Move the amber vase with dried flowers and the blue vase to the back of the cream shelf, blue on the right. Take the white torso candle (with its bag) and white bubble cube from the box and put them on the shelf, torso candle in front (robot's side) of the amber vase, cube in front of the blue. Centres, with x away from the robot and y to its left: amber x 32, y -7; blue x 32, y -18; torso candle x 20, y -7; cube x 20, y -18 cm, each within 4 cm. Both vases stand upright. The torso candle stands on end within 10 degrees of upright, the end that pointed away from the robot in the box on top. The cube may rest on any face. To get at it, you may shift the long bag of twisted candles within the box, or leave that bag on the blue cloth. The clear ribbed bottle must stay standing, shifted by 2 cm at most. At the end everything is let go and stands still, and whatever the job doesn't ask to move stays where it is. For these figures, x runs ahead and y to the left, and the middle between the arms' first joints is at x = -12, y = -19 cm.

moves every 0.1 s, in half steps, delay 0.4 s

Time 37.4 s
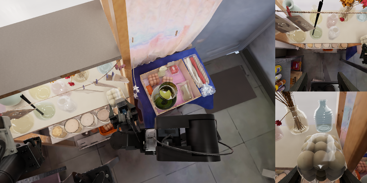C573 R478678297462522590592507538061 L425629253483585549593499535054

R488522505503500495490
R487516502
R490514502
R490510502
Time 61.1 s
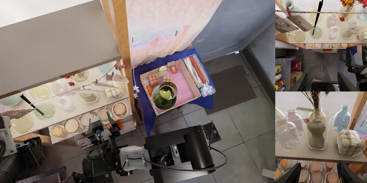C573 R462673278462524589592498540068 L425629253483585549593499535054

R502502501
hold
hold
hold
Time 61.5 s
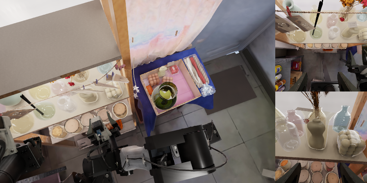C573 R462673278462524589592499540068 L425629253483585549593499535054

hold
hold
hold
hold
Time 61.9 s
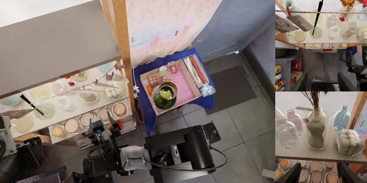C573 R462674278462524589592498540068 L425629253483585549593499535054

hold
hold
hold
hold
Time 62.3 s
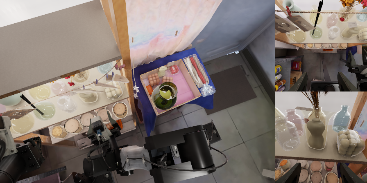C573 R462674278462524589592498540068 L425629253483585549593499535054

hold
hold
